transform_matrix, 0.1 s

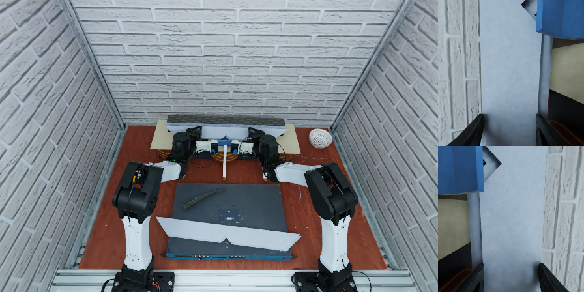R 545 -82 153, 94 26 -23, 24 -1 97, 59. L 550 142 153, 92 -34 -22, -24 0 -97, 59. Camera -118 64 890, 63 -1 -78, 0 -100 1
right matrix: -0.252 0.237 0.938 0.545 0.965 -0.005 0.261 -0.082 0.067 0.972 -0.227 0.153; gripper: 0.059
left matrix: -0.327 -0.236 0.915 0.550 -0.942 -0.002 -0.336 0.142 0.081 -0.972 -0.222 0.153; gripper: 0.059

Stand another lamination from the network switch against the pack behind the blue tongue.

right matrix: -0.263 0.217 0.940 0.549 0.963 -0.002 0.270 -0.083 0.061 0.976 -0.209 0.138; gripper: 0.042
left matrix: -0.327 -0.216 0.920 0.554 -0.943 0.014 -0.332 0.146 0.059 -0.976 -0.209 0.136; gripper: 0.042
